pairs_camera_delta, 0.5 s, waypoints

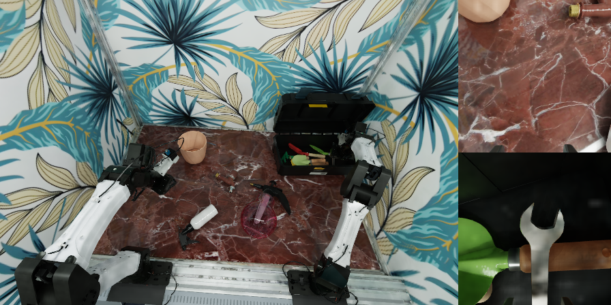R 540 17 1006, 8 27 96, 97 22 -14, 32. L -223 105 739, 29 17 94, 83 44 -34, 42. Camera 817, 3 -63 -77

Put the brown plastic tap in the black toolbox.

R: position x=-7 y=+7 z=+5 rotation rx=-1.3 ry=-0.5 rz=+0.3 grip=+1 | L: position x=+0 y=+0 z=+0 rotation rx=-0.1 ry=+0.1 rz=+0.0 grip=-1
